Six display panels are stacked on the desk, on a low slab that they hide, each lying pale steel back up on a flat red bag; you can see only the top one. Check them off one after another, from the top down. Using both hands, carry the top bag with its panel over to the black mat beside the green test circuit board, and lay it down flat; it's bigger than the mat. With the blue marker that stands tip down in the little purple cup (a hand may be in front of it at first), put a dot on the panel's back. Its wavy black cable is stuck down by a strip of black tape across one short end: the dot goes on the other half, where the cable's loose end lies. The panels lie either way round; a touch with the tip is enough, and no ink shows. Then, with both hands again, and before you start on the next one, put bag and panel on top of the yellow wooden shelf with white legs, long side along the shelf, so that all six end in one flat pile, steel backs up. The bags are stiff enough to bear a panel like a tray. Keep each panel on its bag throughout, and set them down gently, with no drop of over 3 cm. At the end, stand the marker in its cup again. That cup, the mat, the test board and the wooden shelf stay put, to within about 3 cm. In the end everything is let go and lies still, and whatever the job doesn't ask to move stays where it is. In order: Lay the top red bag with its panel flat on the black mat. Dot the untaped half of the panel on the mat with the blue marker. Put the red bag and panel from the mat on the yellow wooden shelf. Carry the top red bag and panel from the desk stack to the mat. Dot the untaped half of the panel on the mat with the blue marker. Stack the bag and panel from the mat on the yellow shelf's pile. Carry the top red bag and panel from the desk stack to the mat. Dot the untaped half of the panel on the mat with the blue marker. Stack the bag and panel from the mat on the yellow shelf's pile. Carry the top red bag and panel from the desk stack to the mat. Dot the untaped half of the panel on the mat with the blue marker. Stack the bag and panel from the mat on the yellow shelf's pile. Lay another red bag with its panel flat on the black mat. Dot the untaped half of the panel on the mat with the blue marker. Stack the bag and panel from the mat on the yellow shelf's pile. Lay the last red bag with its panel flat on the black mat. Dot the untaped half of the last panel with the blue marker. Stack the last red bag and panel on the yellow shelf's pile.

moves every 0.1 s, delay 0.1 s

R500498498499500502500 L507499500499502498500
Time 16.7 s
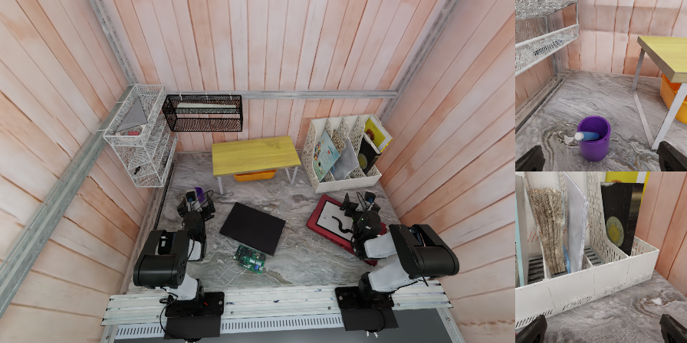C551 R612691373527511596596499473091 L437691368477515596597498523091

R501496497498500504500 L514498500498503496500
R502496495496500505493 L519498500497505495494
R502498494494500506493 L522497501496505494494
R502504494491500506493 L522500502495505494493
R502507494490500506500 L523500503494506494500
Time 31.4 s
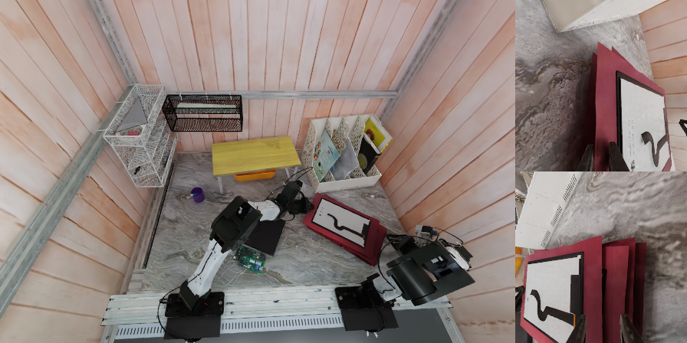C551 R634703331480559578562570463027 L565711367583551521555422472013

R501513498514509510500 L502486502505500503500
R499517497510509510500 L503486502505500503500
R496521499507506507500 L505486501505500504500
R493524501504503504500 L507487500505499504500
R494519502503501502500 L513489495504500503500
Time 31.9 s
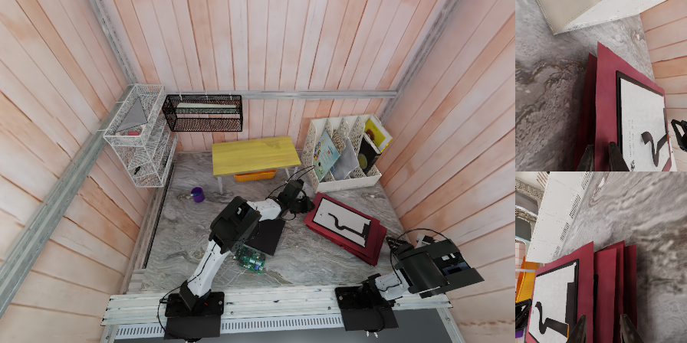C551 R635709330483548586553578467027 L566708367582554522558423471013

R497513501502501501500 L519491491504500502500
R497508501 L514494493503500502500
R494507500501501503500 L513497494
R491507499501501505500 L511500497
R490506498500501506500 L512500497
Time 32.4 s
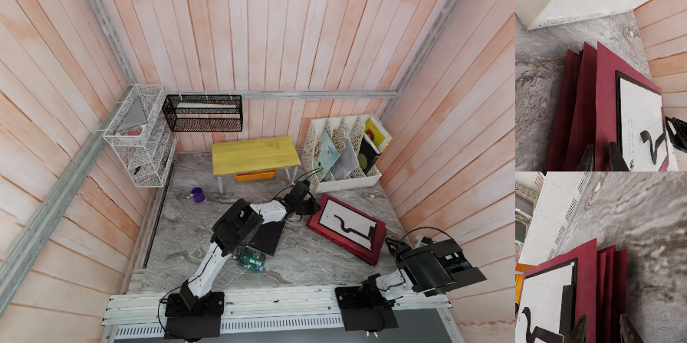C551 R636711331486547587557576468027 L571706364581554523558425469013

R490506498500500506500 L510502498
R492505498500500506500 L509504498
R494504499500500504500 L508506498
R495502499 L508507498500500501500
R497500499 L509507497
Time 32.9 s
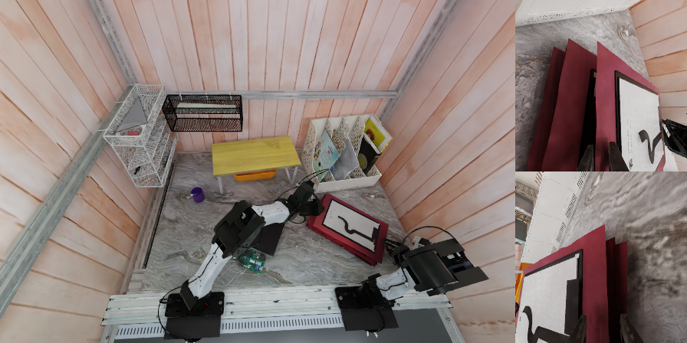C551 R634712331484546587553579468027 L574704362581553523558425468012

L509508497
L508509499
L506510501
L504510502
L504511502
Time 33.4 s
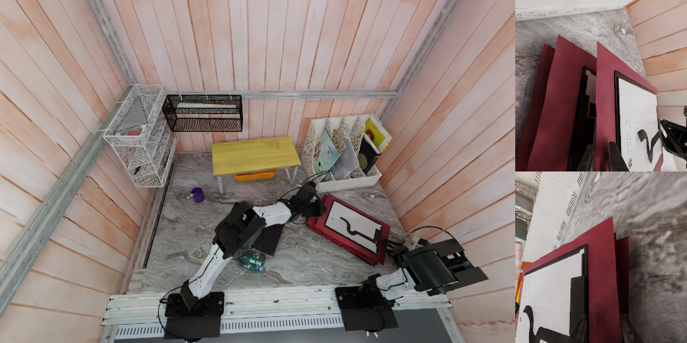C551 R633712331483546587552579468027 L576704361581553523558425467012

R501499500500500499495 L504511502
R501499500500500500495 L503510501
R500499501500500500494 L502509500
R499498501501500500494 L501507498
R499498501501500501494 L500506497
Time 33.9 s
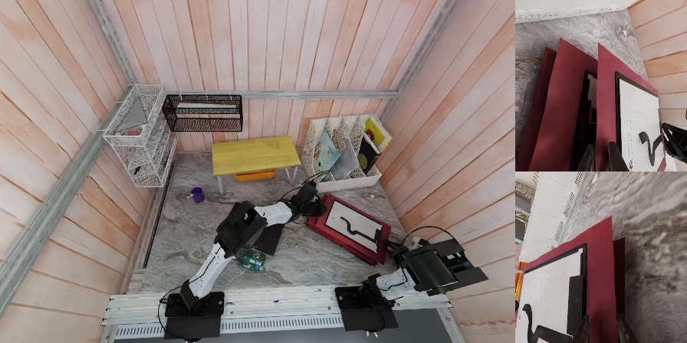C551 R634713330485548587554578467019 L577705362581553524559425468012

R499498501501500501494 L500505497
R498498501501500502494 L500504497
R498498501501500502495 L500504497
R498498501501500502507 L500503497
R498498501 L500503497
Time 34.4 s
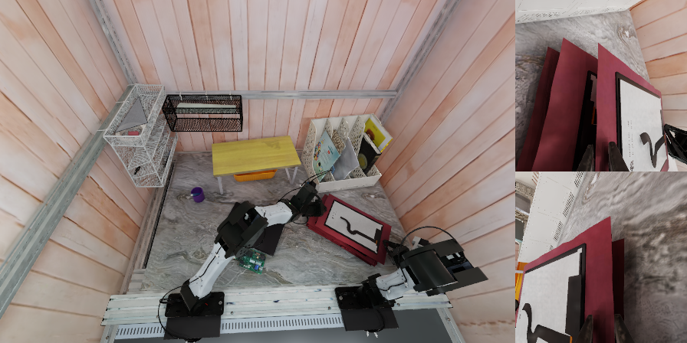C551 R634713330485548587554578467017 L577705362581554524559426469012

R499498501 L500502497
R499498501 L500503497
R498498501 L500502497
R499499501 L500502497
R499499501 L500502497
